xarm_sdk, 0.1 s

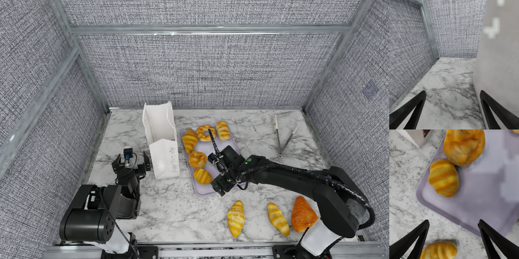R 267 -40 72, 27 26 -93, 70 -71 0, 88. L 356 333 134, 97 20 -14, 19 -98 -8, 93. Camera -111 75 880, 63 0 -78, -1 -100 0
right.set_servo_cartesian([266.8, -40.4, 71.6, 179.8, -21.8, 44.5])
right.set_gripper_position(806)
left.set_servo_cartesian([355.5, 332.9, 134.0, -149.4, -81.0, -19.5])
left.set_gripper_position(850)

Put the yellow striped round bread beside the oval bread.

right.set_servo_cartesian([292.1, -6.4, 90.9, 179.5, -29.7, 64.1])
right.set_gripper_position(815)
left.set_servo_cartesian([355.6, 333.0, 134.2, -149.4, -81.0, -19.5])
